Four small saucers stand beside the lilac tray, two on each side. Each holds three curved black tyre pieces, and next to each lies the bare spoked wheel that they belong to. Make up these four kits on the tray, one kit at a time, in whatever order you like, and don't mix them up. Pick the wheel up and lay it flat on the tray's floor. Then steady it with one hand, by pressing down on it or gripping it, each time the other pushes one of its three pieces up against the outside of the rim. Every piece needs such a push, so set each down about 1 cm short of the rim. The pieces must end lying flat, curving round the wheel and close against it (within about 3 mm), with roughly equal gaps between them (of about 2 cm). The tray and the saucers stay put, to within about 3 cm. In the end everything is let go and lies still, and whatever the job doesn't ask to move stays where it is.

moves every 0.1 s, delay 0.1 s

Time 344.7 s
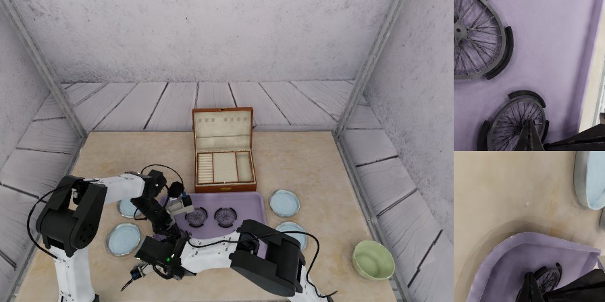C549 R450717332471582550458442570000 L459716342555577468534444424000

R493472492502500502500 L500496501500500497500
R493466495502500503500 L503491500499499495500
R495461497502500504500 L507486499498499492500
R495457498501500504500 L509481498497498491500
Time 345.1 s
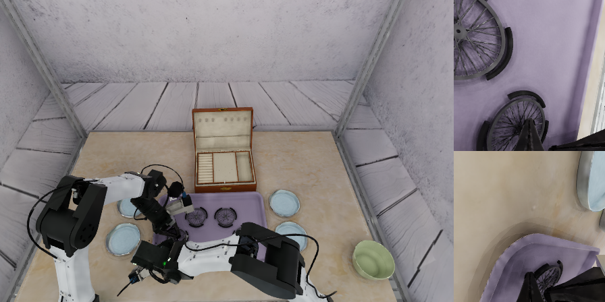C549 R450715329473582550456443570000 L460715342556576468533444425000

R495454498501500505500 L510477498497498490500
R496455495501500505500 L508473499498498491500
R499459491501500504500 L506469500499499493500
R501464489501500504500 L504465502500499495500
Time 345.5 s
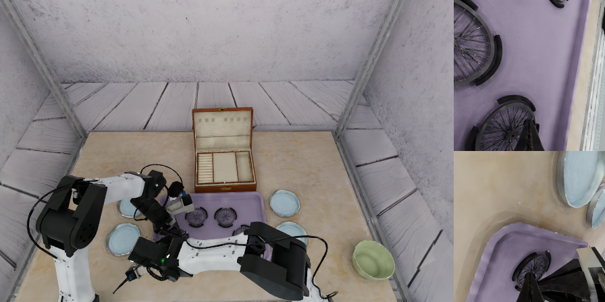C549 R450709329473582550457443570000 L461713340560572465531439427000

R502466488501500504500 L504462504502499495500
R513470493501500503500 L491467504503500497500
R522474496 L480474502503500499500
R528479498 L474481501502500500500
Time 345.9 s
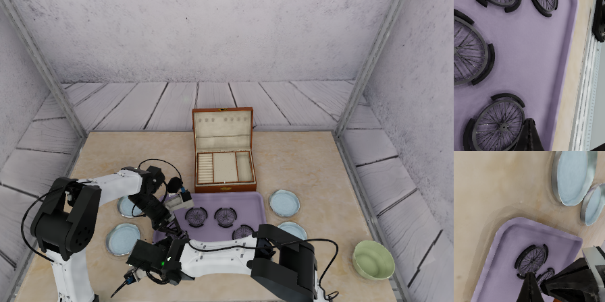C549 R452704326472582550457442570000 L461707341561571466531439427000

R525482500 L475484501503501502500
R515483501 L482487499504503502500
R511484503501499502540 L485488499505503502540
R509484502501498502540 L486488500505503502540
